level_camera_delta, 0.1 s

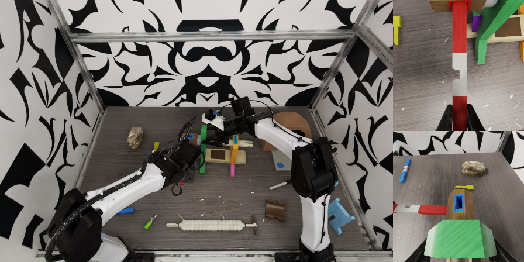R 34 709 555, -86 51 8, 9 -2 100, 64. L -50 749 411, 8 87 49, 99 -1 -15, 15. Camera 882, 0 78 63, 100 0 0

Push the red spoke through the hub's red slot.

R495501491498497500486 L501499505502500500486
